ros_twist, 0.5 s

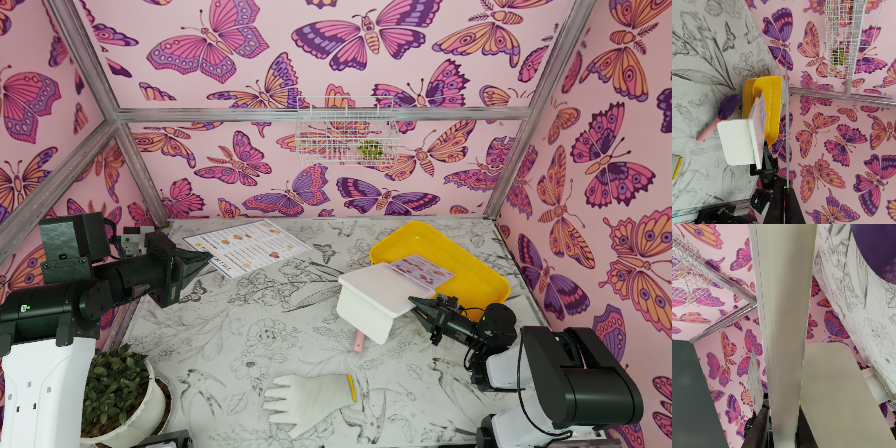R 288 -177 163, 58 82 -2, -43 28 -86, 12. L 248 222 396, 66 -62 -43, 33 -28 90, 0. Camera -130 25 852, 70 -4 -71, -4 -100 2

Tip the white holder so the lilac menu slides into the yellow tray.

right_twist: {linear: {x: -0.024, y: 0.031, z: 0.017}, angular: {x: 0.00, y: 0.00, z: 0.00}}
right_gripper: {position: 0.000}
left_twist: {linear: {x: 0.000, y: 0.000, z: 0.000}, angular: {x: 0.00, y: 0.00, z: 0.00}}
left_gripper: {position: 0.000}
